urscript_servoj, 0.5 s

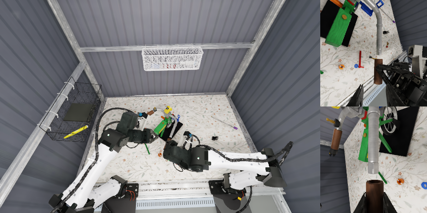R joints 77 83 67 -36 40 99, 185 25 212, 73 33 -60, -27 -66 -70, 22. L joints -28 61 69 -57 30 -27, 196 102 275, 26 -71 -66, -31 -70 64, 34. Camera -118 74 898, 64 -1 -77, -3 -100 -1
servoj([1.3458, 1.4422, 1.1676, -0.6292, 0.6908, 1.7293]) # right
rq_move(194) # right
servoj([-0.4910, 1.0667, 1.1982, -0.9960, 0.5308, -0.4772]) # left
rq_move(162) # left

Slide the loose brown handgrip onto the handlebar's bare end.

servoj([1.3245, 1.4346, 1.1662, -0.6161, 0.6746, 1.7049]) # right
rq_move(255) # right
rq_move(161) # left
